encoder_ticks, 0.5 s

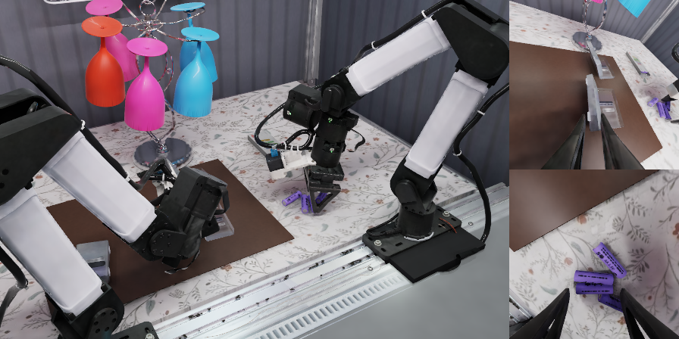R joints 27 74 33 -42 -5 -36, 172 -197 22, 7 15 -99, 90 -44 0, 67. L joints -74 74 13 23 -43 -49, 186 77 68, 82 -36 -45, -23 -92 31, 19. Camera -498 322 621, 74 -42 -54, -49 -87 0
2357,2887,2425,1572,1989,1641,67,1206,2891,2192,2306,1558,1493,19

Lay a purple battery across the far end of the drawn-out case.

2357,2889,2425,1572,1989,1641,51,1160,2985,2226,2321,1491,1359,19
